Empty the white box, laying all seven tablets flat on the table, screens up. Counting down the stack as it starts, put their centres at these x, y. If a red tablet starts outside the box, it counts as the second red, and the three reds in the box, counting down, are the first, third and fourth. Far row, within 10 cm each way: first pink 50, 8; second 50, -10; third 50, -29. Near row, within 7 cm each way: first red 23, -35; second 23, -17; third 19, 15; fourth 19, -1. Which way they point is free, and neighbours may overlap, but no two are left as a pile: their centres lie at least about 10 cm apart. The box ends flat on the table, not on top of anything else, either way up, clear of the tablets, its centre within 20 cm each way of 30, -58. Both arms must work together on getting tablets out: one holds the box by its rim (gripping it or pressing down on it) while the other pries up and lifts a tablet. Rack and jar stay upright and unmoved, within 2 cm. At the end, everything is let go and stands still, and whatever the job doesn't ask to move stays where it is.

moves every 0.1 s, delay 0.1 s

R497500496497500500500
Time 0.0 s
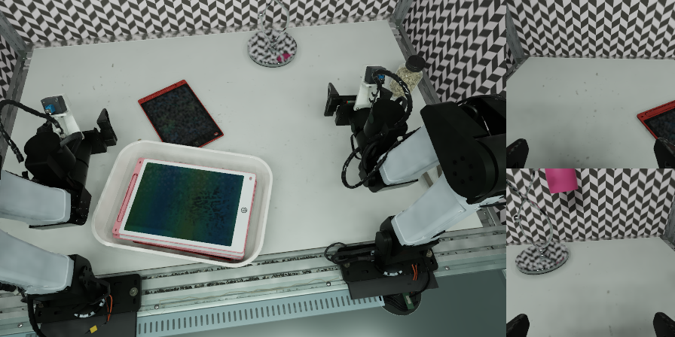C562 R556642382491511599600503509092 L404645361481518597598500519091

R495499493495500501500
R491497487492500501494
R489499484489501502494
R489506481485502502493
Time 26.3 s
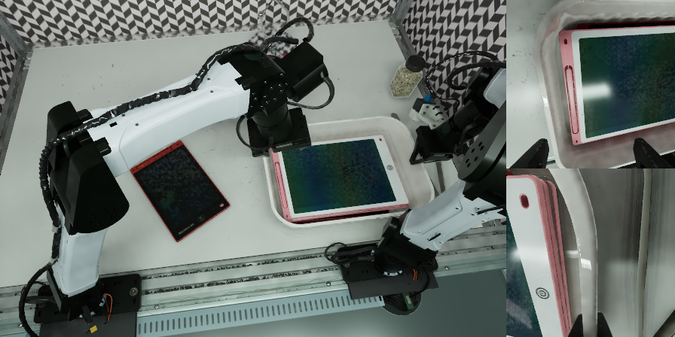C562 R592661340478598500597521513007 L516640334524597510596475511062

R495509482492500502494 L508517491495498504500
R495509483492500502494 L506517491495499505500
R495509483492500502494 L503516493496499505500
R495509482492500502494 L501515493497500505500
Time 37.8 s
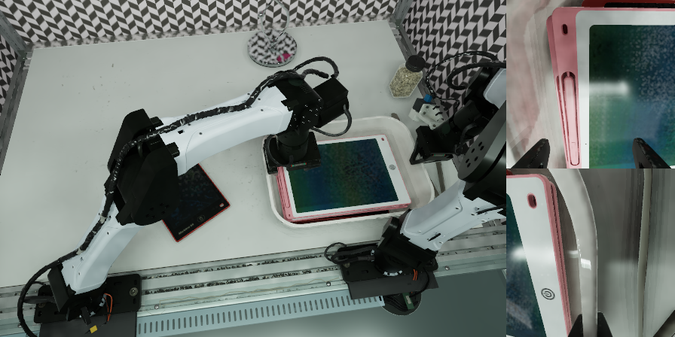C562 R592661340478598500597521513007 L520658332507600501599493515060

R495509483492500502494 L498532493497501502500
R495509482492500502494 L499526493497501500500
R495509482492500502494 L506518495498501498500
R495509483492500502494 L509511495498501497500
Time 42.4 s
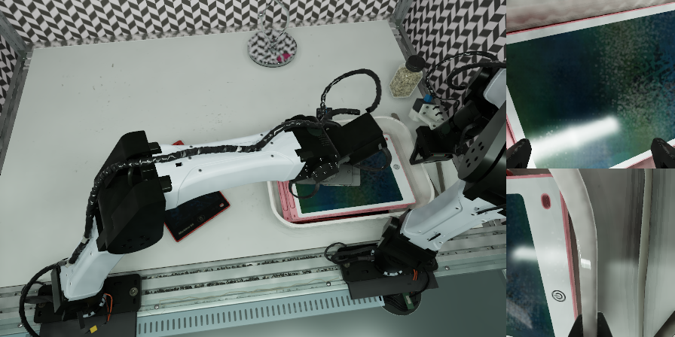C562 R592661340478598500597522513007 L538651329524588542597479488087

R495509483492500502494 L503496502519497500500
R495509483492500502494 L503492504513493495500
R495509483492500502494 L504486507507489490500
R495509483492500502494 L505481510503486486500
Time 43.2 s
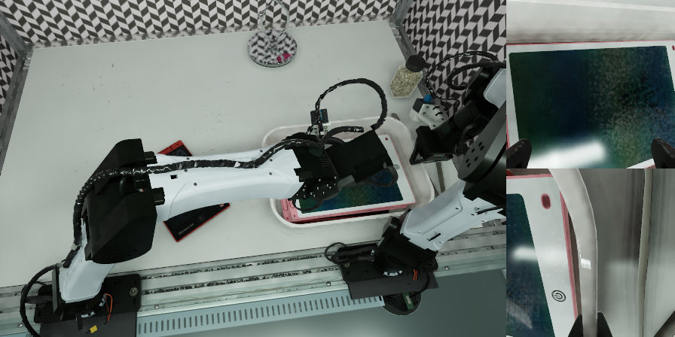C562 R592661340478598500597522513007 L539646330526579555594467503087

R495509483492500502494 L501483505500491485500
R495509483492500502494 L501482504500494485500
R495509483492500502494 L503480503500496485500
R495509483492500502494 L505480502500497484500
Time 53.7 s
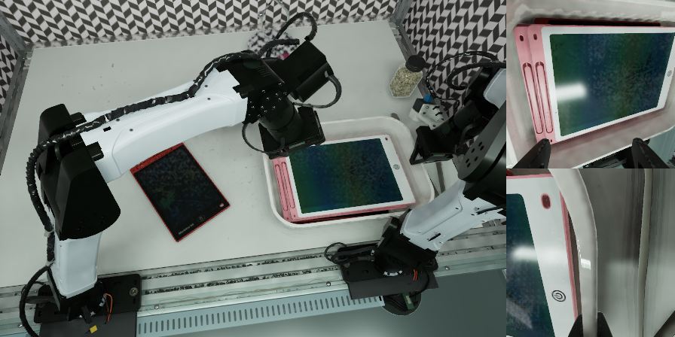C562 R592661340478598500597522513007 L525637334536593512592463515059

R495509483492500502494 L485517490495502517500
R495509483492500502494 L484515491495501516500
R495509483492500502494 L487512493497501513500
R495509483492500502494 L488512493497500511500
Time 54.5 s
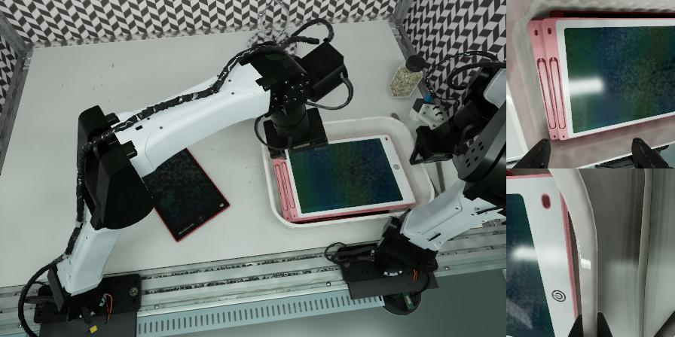C562 R592661340478598500597522513007 L524640333526596506595473514059

R495509483492500502494 L491509495499500507500
R495509483492500502494 L491509495499500507500
R495509483492500502494 L491509495499499506500
R495509483492500502494 L492510495499499506500
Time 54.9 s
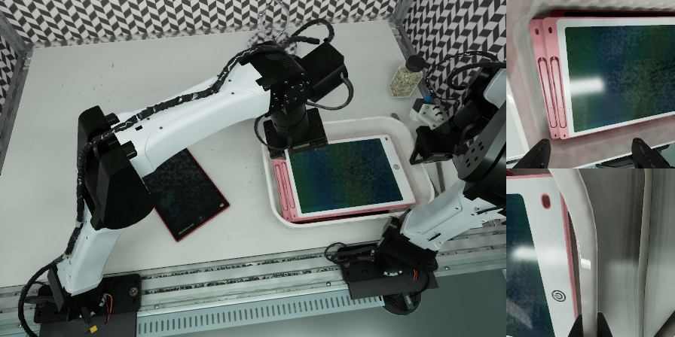C562 R592661340478598500597522513007 L523640333525597506596474514059

R495509483492500502494 L492510496499499506500
R495509483492500502494 L492510496499499506500
R495509483492500502494 L492510495499499506500
R495509483492500502494 L492509496499499506500
R495509483492500502494 L492509496499499506500
R495509483492500502494 L492510495499499506500
R495509483492500502494 L492510496499499506500
R495509483492500502494 L492510496499499506500
R495509483492500502494 L492510496499499506500
R495509483492500502494 L492510496499499506500
R495509483492500502494 L492509495499499506500
R495509483492500502494 L492509495499499506500
R495509483492500502494 L493509496499499505500
R495509483492500502494 L494508497499499504500
R495509483492500502494 L494508498499499504500
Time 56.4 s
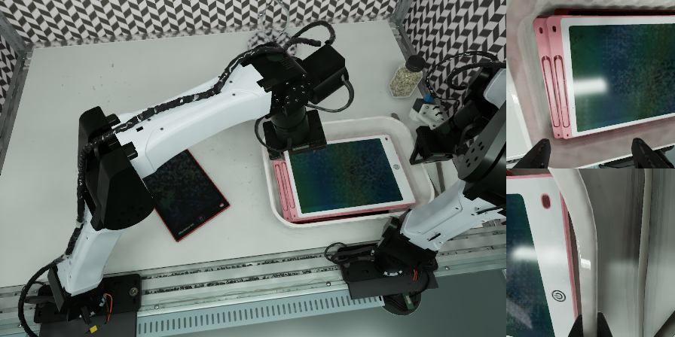C562 R592661340478598500597522513007 L523640332524597506596476513059

R495509483492500502494 L494508497499499504500
R495509483492500502494 L497522496497499508500
R495509483492500502494 L500536494496500512500
R495509483492500502494 L503548492495500515500
R495509482492500502494 L503551491494499515500
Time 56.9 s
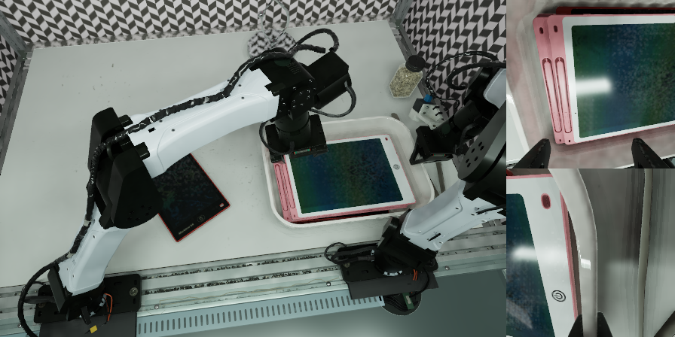C562 R592661340478598500597522513007 L524648332517599503598483513059

R495509483492500502494 L498538493496498512500
R495509483492500502494 L494525496498498508500
R495509483492500502494 L492516499500497505500
R495509483492500502494 L491516499500497504500
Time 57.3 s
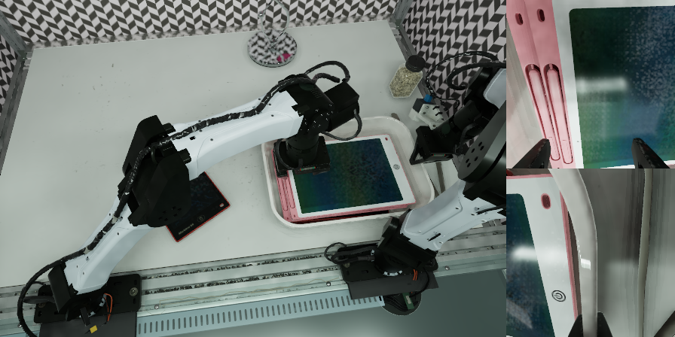C562 R592661340478598500597522513007 L525659330508600499599492512059

R495509483492500502494 L491519499500497504500
R495509483492500502494 L493518500501498503500
R495509483492500502494 L496513501
R495509482492500502494 L496509500500498500500
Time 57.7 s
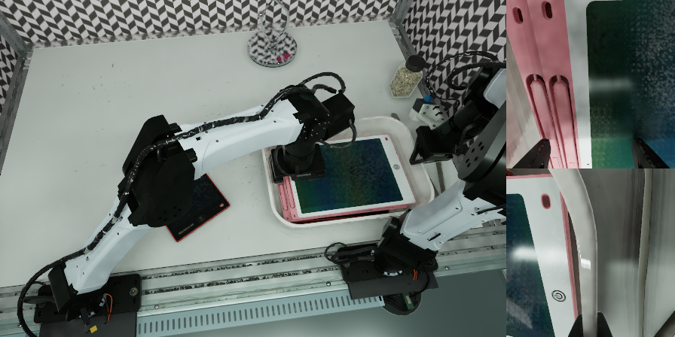C562 R592661340478598500597522513007 L523665329505600498599495513059

R495509483492500502494 L496510499
R495509483492500502494 L495512498
R495509483492500502494 L498512498499498499500
R495509483492500502494 L502511499499498498500
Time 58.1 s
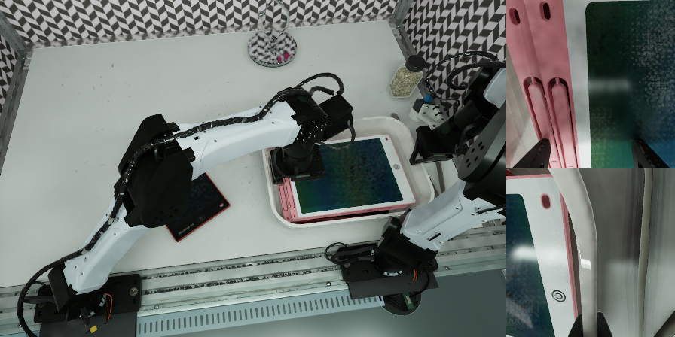C562 R592661340478598500597522513007 L523665329507600500599493513059

R495509482492500502494 L506511499498498496500
R495509483492500502494 L508511499498499495500
R495509483492500502494 L508510498498499495500
R495509483492500502494 L511510499499499494500
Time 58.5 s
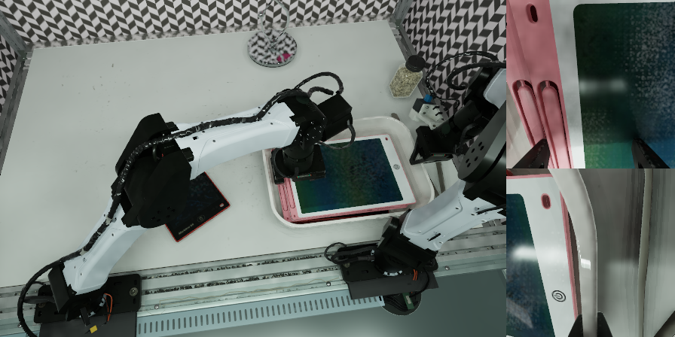C562 R592661340478598500597522513007 L525666330510600501599490513059

R495509483492500502494 L515509499499502494514
R495509483492500502494 L519509499500505495514
R495509483492500502494 L521510498500507497522
R495509483492500502494 L522511496500510498515
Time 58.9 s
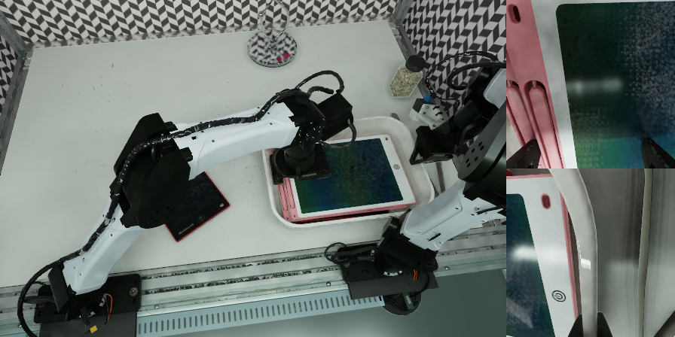C562 R592661340478598500597522513007 L527665330513599501599487511076

R495509483492500502494 L523509497501509496507
R495509483492500502494 L523508498501508494500
R495509483492500502494 L526506499502507492500
R495509482492500502494 L527506500502505492500
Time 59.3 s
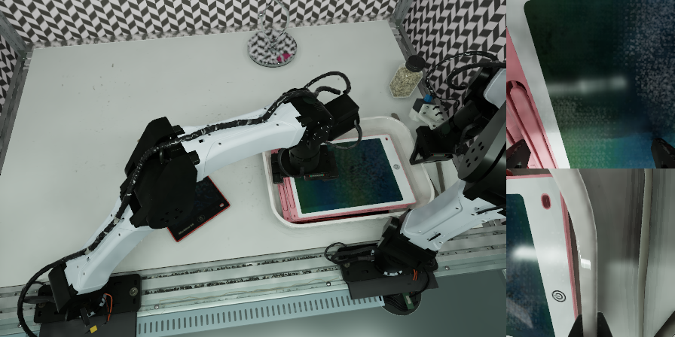C562 R592661340478598500597522513007 L528665329511599500599489505088

R495509483492500502494 L529505500502505490500
R495509483492500502494 L532503501503505489500
R495509483492500502494 L535502501503505487500
R495509483492500502494 L538501501504506486500
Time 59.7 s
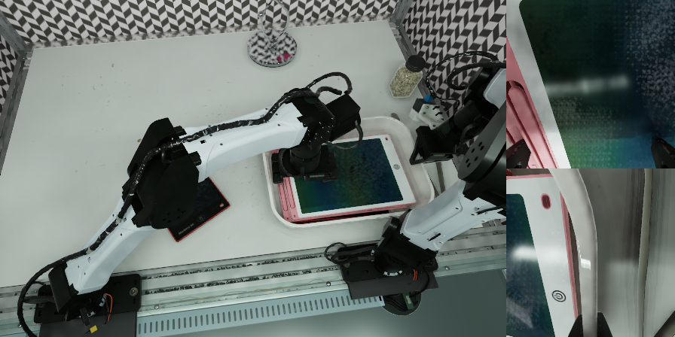C562 R592661340478598500597522513007 L528665329510600499599490504088

R495509483492500502494 L539500502504506486500
R495509482492500502494 L539500502504505486500
R495509483492500502494 L539500502503505485500
R495509483492500502494 L539500502503505485500
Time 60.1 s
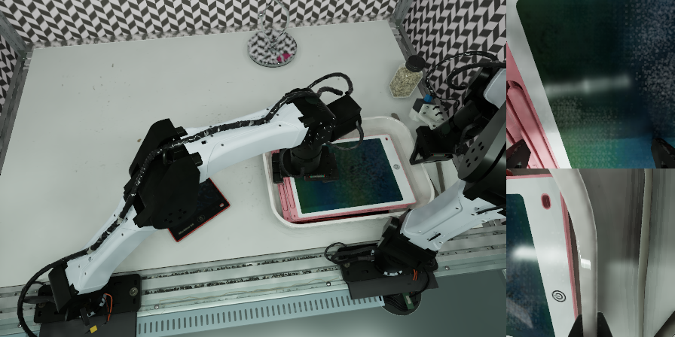C562 R592661340478598500597522513007 L528665329509600499600491503088

R495509483492500502494 L539500502503504485500
R495509483492500502494 L539500502503504485500
R495509483492500502494 L539500502503504485500
R495509483492500502494 L539500502503504485500
R495509483492500502494 L539500502503504485500
R495509483492500502494 L540489503505505483500
R495509482492500502494 L541478503508505482500
R495509483492500502494 L543467503510506480500
R495509482492500502494 L543456504512506479500
R495509483492500502494 L544445505513506477500
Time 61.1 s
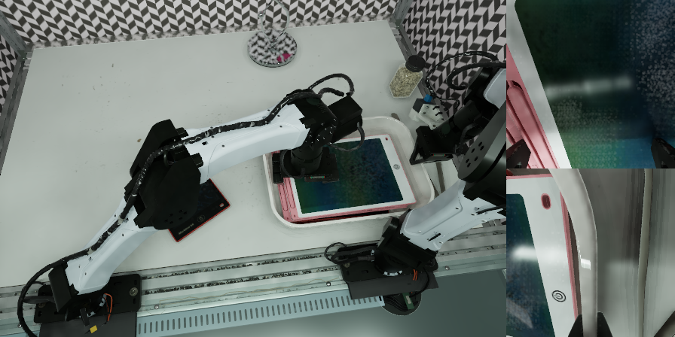C562 R592661340478598500597522513007 L528665329508600501600492501088

R495509483492500502494 L545434505514506474500
R495509483492500502494 L545435506513505474500
R495509483492500502494 L545439506511505474500
R495509483492500502494 L545447505515504475500
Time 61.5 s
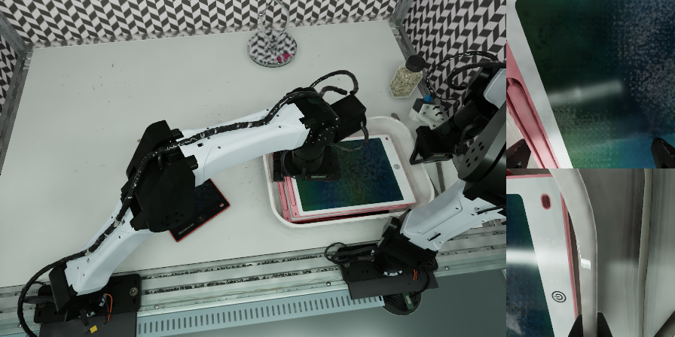C562 R592661340478598500597522513007 L528661329509600505600491499088

R495509483492500502494 L545454505518504477500
R495509483492500502494 L545457505522504477500
R495509483492500502494 L545458505523503477500
R495509483492500502494 L544460504523503477500
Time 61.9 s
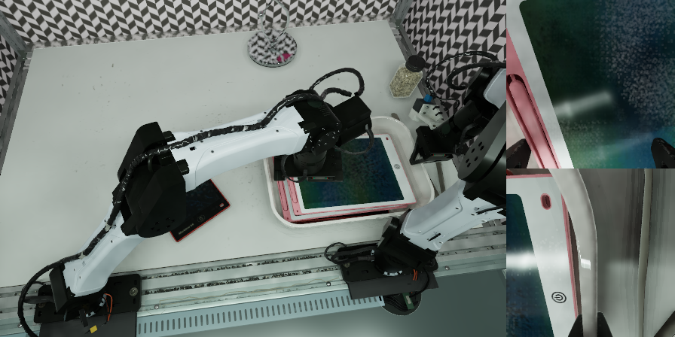C562 R592661340478598500597522513007 L528658329509599514600492496088

R495509483492500502494 L544461504523502478500
R495509483492500502494 L543462504523501478500
R495509483492500502494 L543462504522501478500
R495509483492500502494 L542461504522500478500
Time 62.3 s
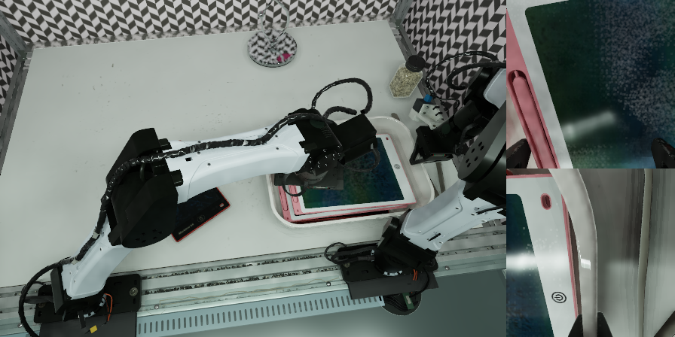C562 R592661340478598500597522513007 L529658328507594532599496491088

R495509483492500502494 L541461503521500478500
R495509483492500502494 L541461503521500478500
R495509483492500502494 L540461502521500478500
R495509483492500502494 L540457504516495474500
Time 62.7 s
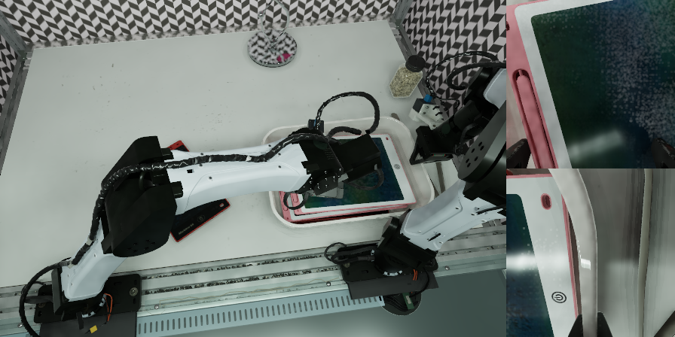C562 R592661340478598500597522513007 L529658328505589546599501489088

R495509483492500502494 L540454505511491469500
R495509483492500502494 L540451506507488465500
R495509483492500502494 L539450507505486463500
R495509483492500502494 L538450507504485462500
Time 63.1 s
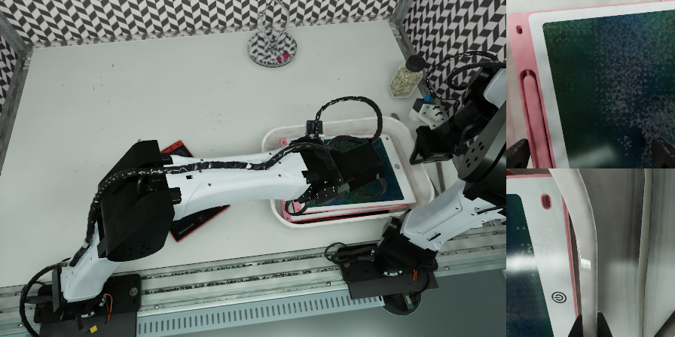C562 R592661340478598500597522513007 L529655329506585552600494498088

R495509483492500502494 L537452507503484462500
R495509483492500502494 L537452506502488462500
R495509483492500502494 L537451504502492462500
R495509483492500502494 L536449502502495462500
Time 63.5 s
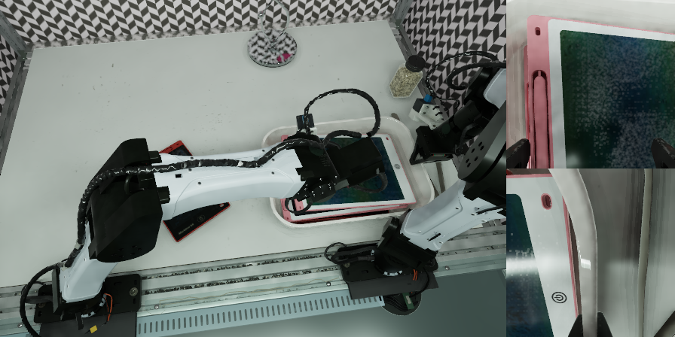C562 R592661340478598500597522513007 L529652330509583555598483510088

R495509483492500502494 L536447502502496462500
R495509483492500502494 L536447502501497462500
R495509483492500502494 L535449501501498463500
R495509483492500502494 L534451500500499464500
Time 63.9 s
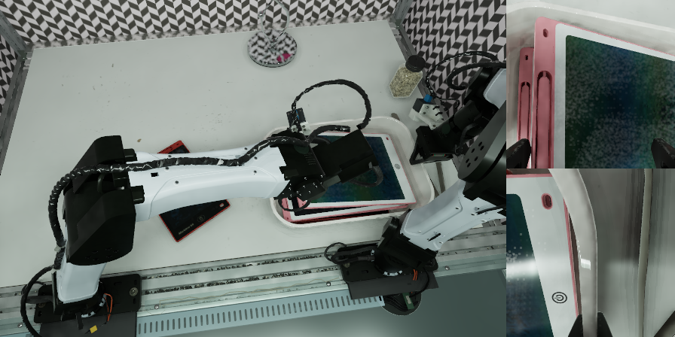C562 R592661340478598500597522513007 L530645331520580557593467514088

R495509483492500502494 L533451500500499464500
R495509483492500502494 L531453499500500463495
R495509483492500502494 L529455499500501462495
R495509483492500502494 L527456498499502461493
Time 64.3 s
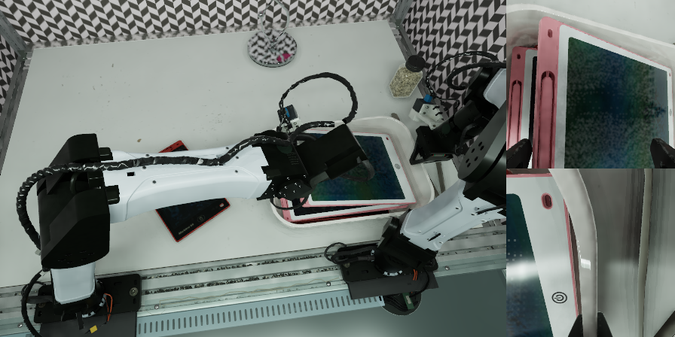C562 R592661340478598500597522513007 L529643331529576558587454516084

R495509483492500502494 L526456498499503461495
R495509483492500502494 L525456498499503461494
R495509483492500502494 L524456498500504462500
R495509483492500502494 L523457498500504463495
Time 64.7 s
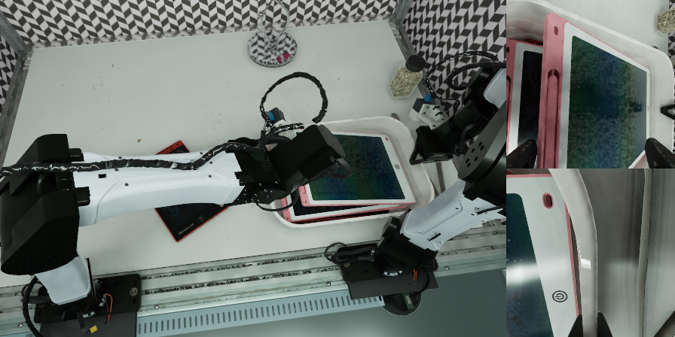C562 R592661340478598500597522513007 L528642330543570557578439517077

R495509483492500502494 L520457498500504463500
R495509483492500502494 L518457498500504464494
R495509483492500502494 L513459499500503466500
R495509483492500502494 L513460499501503472500
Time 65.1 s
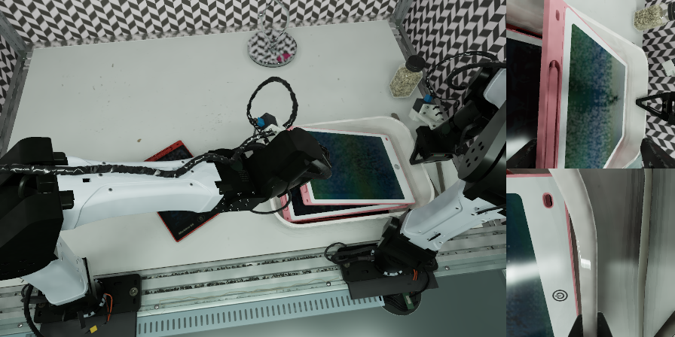C562 R592661340478598500597522513007 L529641329556562555566426516071

R495509483492500502494 L513461500501502477500
R495509483492500502494 L512462500502501482500
R495509483492500502494 L509465501502501485500
R495509483492500502494 L506469501502500487500
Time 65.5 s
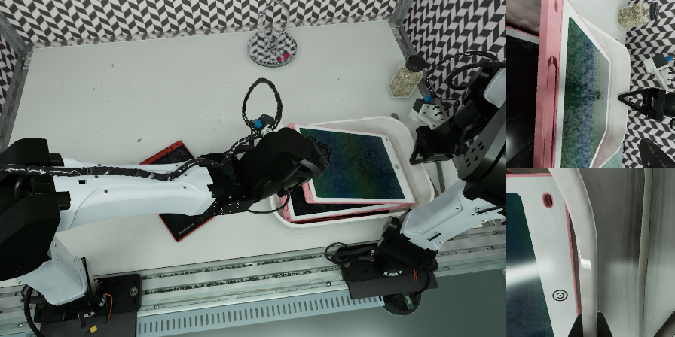C562 R592661340478598500597522513007 L531639329563556554557420516070

R495509483492500502494 L505470501502500488500
R495509483492500502494 L505471501502500488500
R495509483492500502494 L504471501501500488500
R495509482492500502494 L504472501501500489500
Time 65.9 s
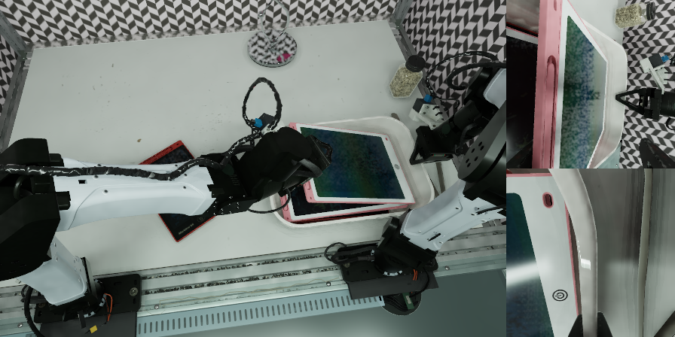C562 R592661340478598500597522513007 L531638330564555554556419516070

R495509483492500502494 L504472500501500489500
R495509483492500502494 L504472500502500489500
R495509483492500502494 L504472501502500489500
R495509483492500502494 L504472501502500489500
R495509483492500502494 L504472501502500489500
R495509483492500502494 L504473501501500489500
R495509483492500502494 L504473500501500489500
R495509483492500502494 L504473500501500489500
R495509483492500502494 L504473501502500489500
R495509483492500502494 L504473501502500489500
R495509483492500502494 L504473501502500489500
R495509482492500502494 L503473500501501490500
R495509482492500502494 L503474500501501490500
